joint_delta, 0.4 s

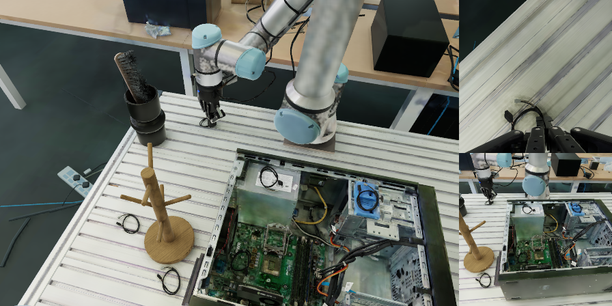R joints -16 -93 150 -147 -89 -64, 51 -313 15, 1 0 -100, 67 74 1, 4. Camera 752 -74 742, -62 -16 -77, -25 97 0

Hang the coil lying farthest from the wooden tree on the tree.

R535400465634560470496
